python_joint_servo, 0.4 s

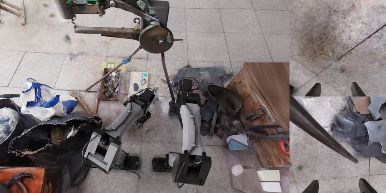R joints -4 73 65 -71 3 1, 241 -152 165, 19 -5 -98, -9 -100 3, 59. L joints -26 78 54 -63 0 -74, 204 40 91, 3 -1 -100, 74 -67 3, 46. Camera -96 10 965, 46 1 -89, 5 -100 1
right.servo_j([-0.070, 1.268, 1.138, -1.233, 0.046, 0.023])
right.gripper.move(0.059)
left.servo_j([-0.461, 1.370, 0.946, -1.103, 0.008, -1.291])
left.gripper.move(0.046)

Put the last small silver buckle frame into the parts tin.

right.servo_j([-0.305, 1.244, 1.211, -1.331, -0.049, -0.275])
left.servo_j([-0.591, 1.433, 0.893, -1.028, 0.006, -1.624])
left.gripper.move(0.045)
